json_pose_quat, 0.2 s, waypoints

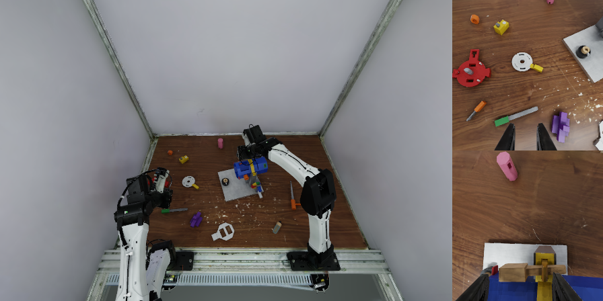R 459 -29 171, 50 30 -81, 26 -95 -20, 64. L 221 306 221, 66 -16 -73, -22 -98 2, 23. Camera -130 49 910, 64 2 -77, 0 -100 -2
{"right": {"position": [0.459, -0.029, 0.171], "rotation": [0.132, -0.948, -0.097, -0.275], "gripper": 0.064}, "left": {"position": [0.221, 0.306, 0.221], "rotation": [0.050, 0.925, -0.100, 0.362], "gripper": 0.023}}

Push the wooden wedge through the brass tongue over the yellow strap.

{"right": {"position": [0.461, -0.027, 0.157], "rotation": [0.128, -0.950, -0.097, -0.267]}, "left": {"rotation": [0.049, 0.925, -0.100, 0.363], "gripper": 0.022}}
